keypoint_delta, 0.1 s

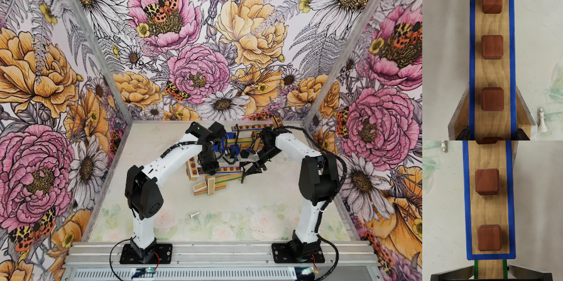R 164 752 450, -68 70 -21, -24 5 97, 47. L 9 690 410, 18 98 3, 26 -2 -97, 31. Camera 866, 1 77 64, 100 -1 0

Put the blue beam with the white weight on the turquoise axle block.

R500496498488502549510496461 L500500500492501530508499470
